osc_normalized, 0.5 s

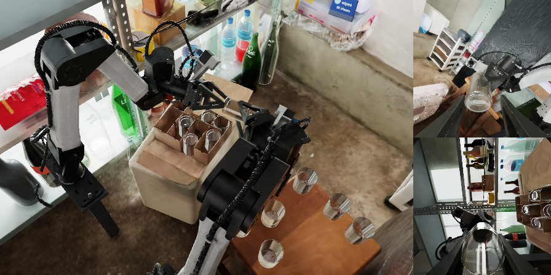R 406 0 278, 21 98 -2, -7 -1 -100, 51. L 388 47 290, 38 -92 -1, -71 -30 63, 59. Camera -32 -327 960, 39 40 -83, 72 -69 0

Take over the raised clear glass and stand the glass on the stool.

[0.057, -0.202, -0.007, -0.056, 0.009, -0.035, 0.82, -0.053, 0.144, -0.011, 0.042, 0.022, -0.008, -0.28]
